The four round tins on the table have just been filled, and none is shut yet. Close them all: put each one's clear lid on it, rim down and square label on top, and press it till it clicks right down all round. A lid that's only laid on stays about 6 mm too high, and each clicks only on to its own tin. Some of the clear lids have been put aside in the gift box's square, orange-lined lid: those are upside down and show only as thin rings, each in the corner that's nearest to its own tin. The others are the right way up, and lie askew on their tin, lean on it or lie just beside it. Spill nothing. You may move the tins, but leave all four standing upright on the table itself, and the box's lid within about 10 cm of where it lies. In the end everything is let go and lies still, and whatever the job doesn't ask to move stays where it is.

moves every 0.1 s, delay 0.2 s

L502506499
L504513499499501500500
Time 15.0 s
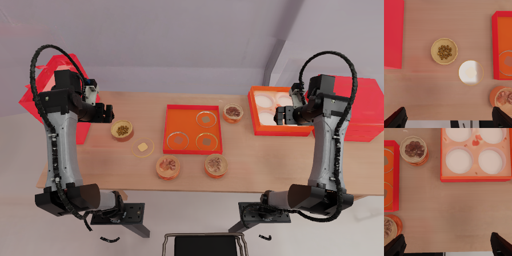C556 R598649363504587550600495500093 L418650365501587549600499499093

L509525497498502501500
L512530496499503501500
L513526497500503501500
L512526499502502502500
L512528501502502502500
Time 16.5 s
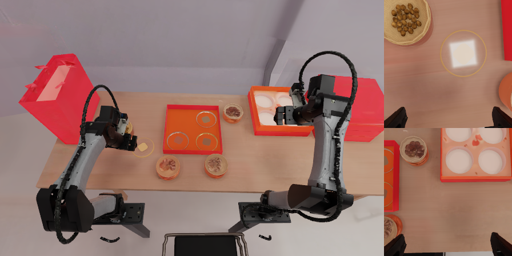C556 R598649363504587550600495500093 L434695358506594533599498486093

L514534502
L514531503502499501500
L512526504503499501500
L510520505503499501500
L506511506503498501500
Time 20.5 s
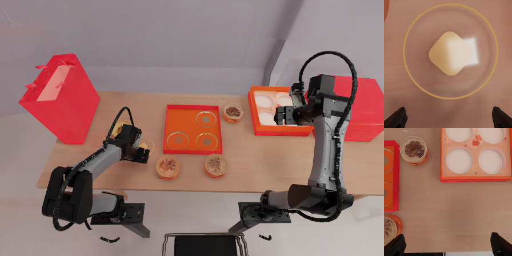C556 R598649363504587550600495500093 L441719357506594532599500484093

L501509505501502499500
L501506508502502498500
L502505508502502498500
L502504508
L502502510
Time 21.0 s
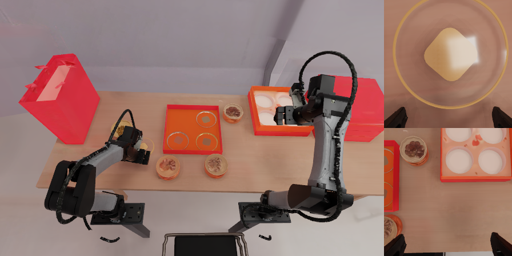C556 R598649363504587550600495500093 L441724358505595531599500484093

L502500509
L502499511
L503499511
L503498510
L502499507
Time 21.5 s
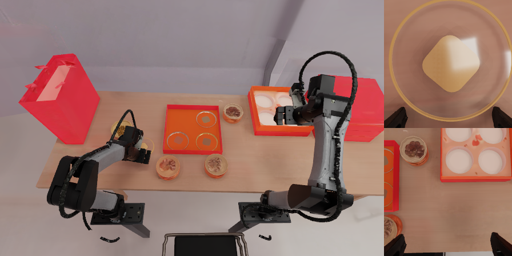C556 R598649363504587550600495500093 L441725360505594532599500483093

L502498504
L502498503
L501499502
L501498502
L502499502
L501499502
L501498502
L502499502
L501499502
L501498502
L501498502
L502499502
L502498502
L501499502
L501498502
L501499502
L501498502
L502499502
L501499502
L501498502
L502499502
L502499502
L501498502
L501499502
L502499502
L502499502
L501499502
L501499502
L501499503499503499500
L501499503499505499500
L501499503499504499500
L501499502499503499500
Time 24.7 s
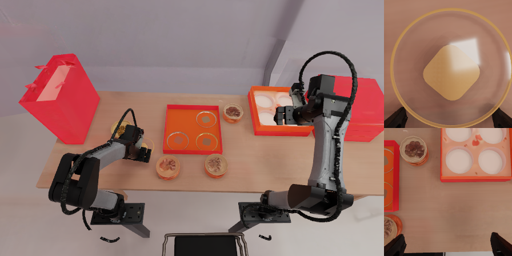C556 R598649363504587550600495500093 L442725362505594533598501482093

L501499502
L500499502
L501499502
L501499502
L500499502
L500499502
L500499502
L500499501
L500499502
L501499501
hold
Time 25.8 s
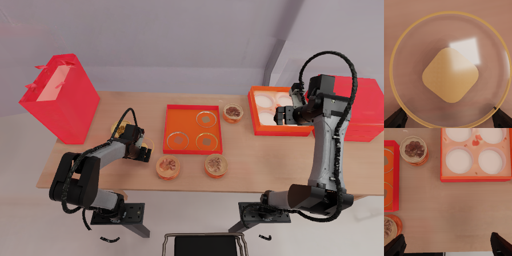C556 R598649363504587550600495500093 L442725362506594533598501480093

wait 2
L501499500499501499495
L501499500499501499495
L501499499499501499495
L501499499499501499495
L501499499499501499495
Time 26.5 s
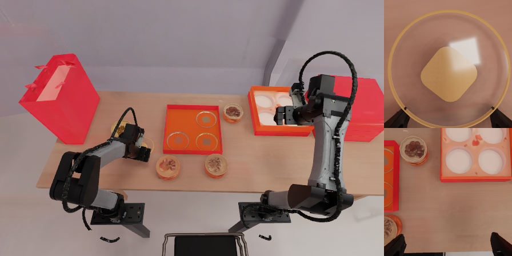C556 R598649363504587550600495500093 L442725363506594533598501480088

L501499499499501499495
L501499499499500499495
L501499499499500499495
L501499499499500499495
L501499499500500499495
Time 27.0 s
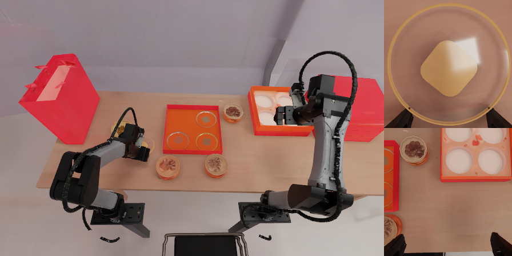C556 R598649363504587550600495500093 L442725363506594533598501479080

L501499499500500499495
L501499499500500499508
hold
hold
hold
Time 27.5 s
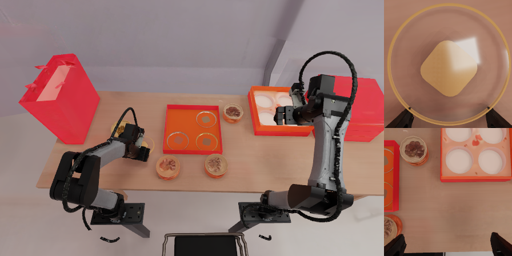C556 R598649363504587550600495500093 L442725363506594533598501479080

hold
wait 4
L500499499499500500504
hold
hold
hold
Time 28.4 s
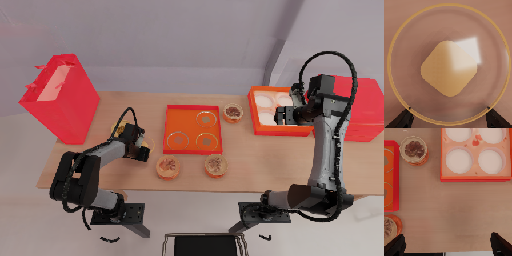C556 R598649363504587550600495500093 L442725363507594532598500479080

hold
hold
hold
hold
hold
hold
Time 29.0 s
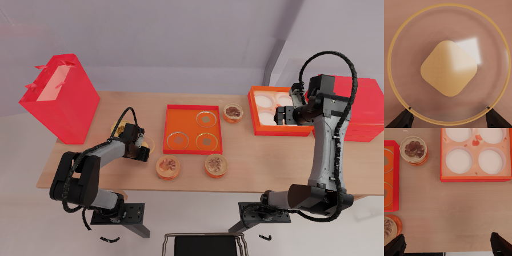C556 R598649363504587550600495500093 L442725362507595532598499479080

hold
L500494501
L500487501
L499469501
L500453504
L493446510503500500500
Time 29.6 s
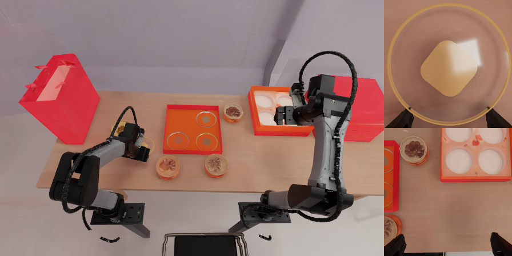C556 R598649363504587550600495500093 L442724361507595529598499479080

L486451510
L474470512499498501500
L469485514
L472493515498500501500
L472498520
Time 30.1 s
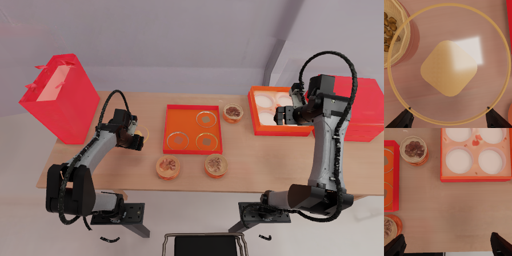C556 R598649363504587550600495500093 L434704367506594534599500484080

L472498524500502500500
L470497528
L472499528502502500504
L477501525502503500500
L481502522502503500504
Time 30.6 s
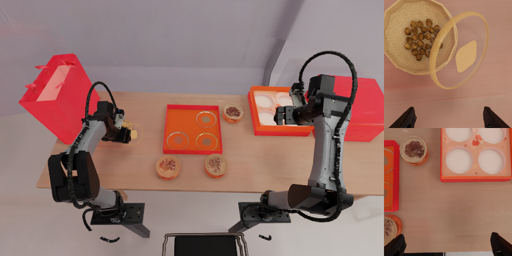C556 R598649363504587550600495500093 L422704373504595531599499488073

L500500500500500500504
L500500500
hold
hold
L501500502
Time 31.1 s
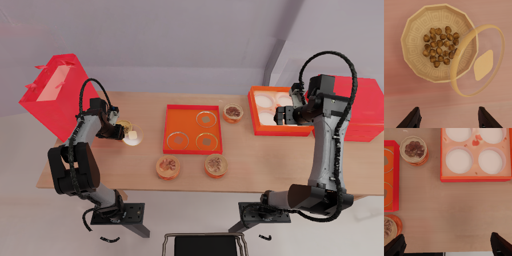C556 R598649363504587550600495500093 L416704376505596529599498489063

L501500503
L501500503
L501500503
L501500503
L501500503
L500500503
L500500502
L500500502
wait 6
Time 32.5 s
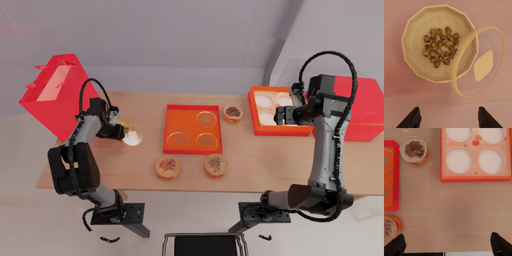C556 R598650363504587550600495500093 L416704376505595530599499489063

hold
hold
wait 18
L506501499503493502500
L513501499506486503500
L518500499510480504500
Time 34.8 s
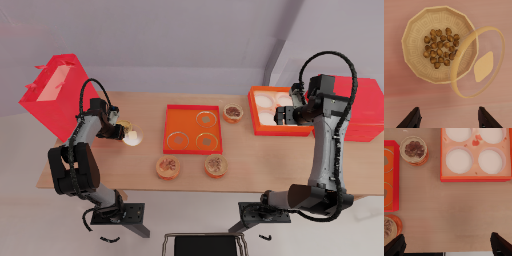C556 R598650363504587550600495500093 L416704376504595531599499490063

L516497504513475505500
L512496507514472506500
L510496508514470506500
L509497508515469506500
L508497506515469506500
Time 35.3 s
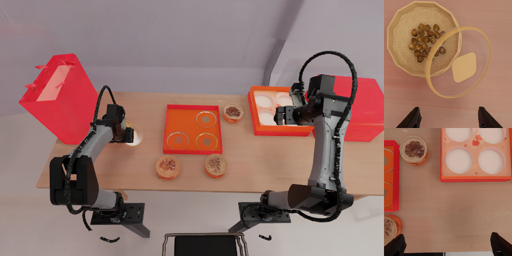C556 R598650363504587550600495500093 L426705374492592539600505508063

L507496505515469506500
L507495505516468507500
L506496504515468507500
L506500503514468507500
L506498503514468508500
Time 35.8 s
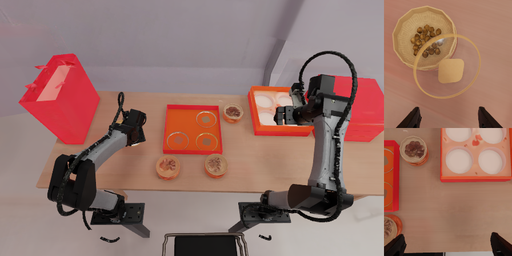C556 R598650363504587550600495500093 L435704373471583547591508541063

L507494504515468508500
L508494502515468508500
L507497499515469509500
L504509497513472509529
L501517496510476509529
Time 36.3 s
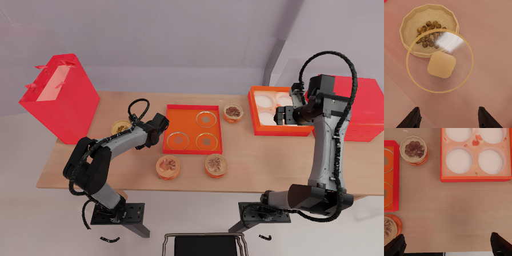C556 R598650363504587550600495500093 L442705374453575546574505567063

L498520496508481509516
L497515498506485508500
L494510501505490507500
L490507504503494506500
L488507504501497506500
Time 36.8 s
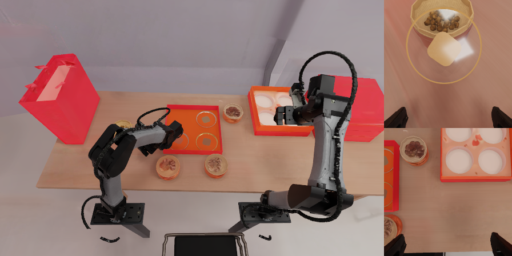C556 R598650363504587550600495500093 L447713373438568540555500584092

L488508504500498506500
L487511503499499507500
L485513502498499507500
L484513502497499507500
L486511502497499507500
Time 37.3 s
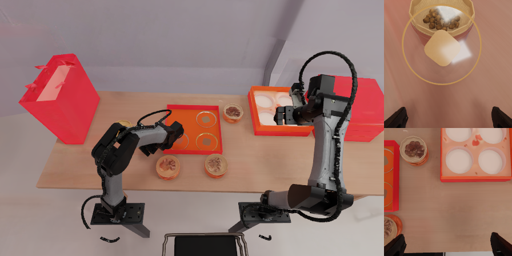C556 R598650363504587550600495500093 L446714374438567541553496585092

L487508501497500508500
L488507499496500508500
L488506498496500508500
L489505498496500508500
L488505498496500508500
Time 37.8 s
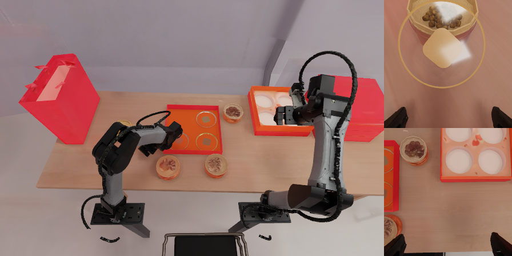C556 R598650363504587550600495500093 L445716375438567542552495585092

L488505498496500508500
L488505498496500508500
L488505498495500508500
L488505498495500508500
L490504497496500507500
L492502498497501507500
L492501498497501506500
L492502497497501506500
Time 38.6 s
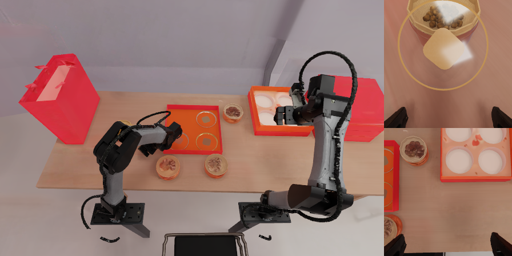C556 R598650363504587550600495500093 L445717375437566541552496586092

L492502497496501506500
L493502498497500505500
L494501498497500505500
L494501498497500505500
L494501498497500505500
L493501498497500505500
L494501498497500505500
L494501499497500504500
L495500499498500504500
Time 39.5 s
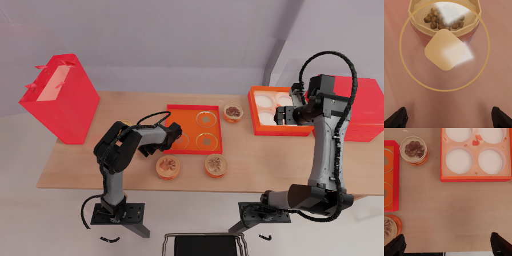C556 R598650363504587550600495500093 L444717374436565541552498585092

L495500499498500504500
L495500499498500504500
L495500499498500504500
L492505501498500503500
L488509503498500503500
L486513505497500502500
L485515505497500502500
L490512505
L492510505
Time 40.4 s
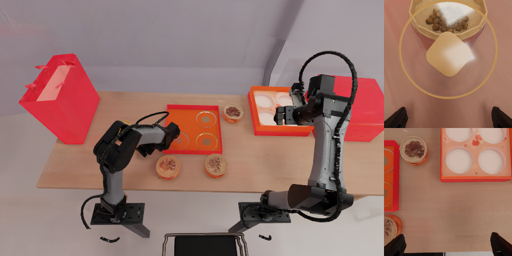C556 R598650363504587550600495500093 L441719375435565539551499586092

L493509505
L493508503
L492507503
L491505503
L492504503
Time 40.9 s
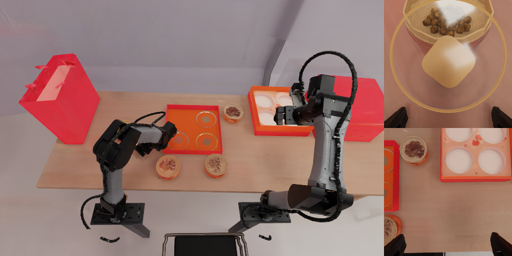C556 R598650363504587550600495500093 L438722377435565539551499586092

L492504503
L492503504
L493503503
L494503501
L497502500
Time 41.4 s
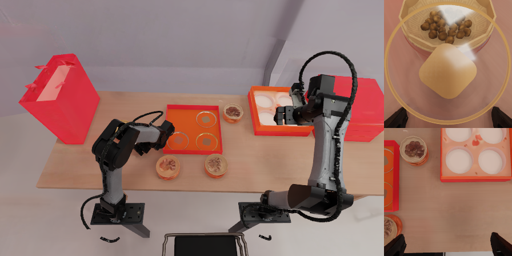C556 R598650363504587550600495500093 L436722379435565539551500586092

L498502499
L498502499
L498502499
L498502499
L498502499
L497502499
L498502499
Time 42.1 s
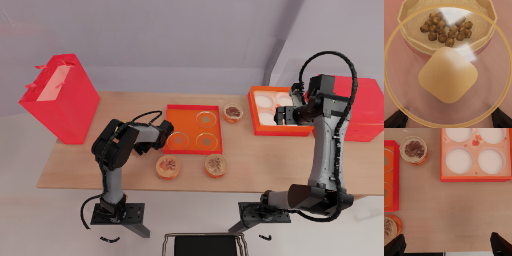C556 R598650363504587550600495500093 L435722379435565539552500586092

L498502500
hold
hold
L499501500500500500495
L499501500500500500495
L499501500500500500495
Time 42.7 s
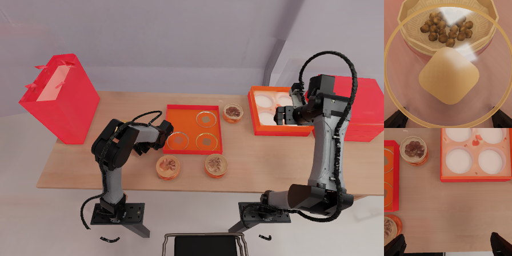C556 R598650363504587550600495500093 L435722379435565539552501585090

L499501500500500500495
L500500500500500500495
L500500500500500500495
L500500500500500500495
L500500500500500500495
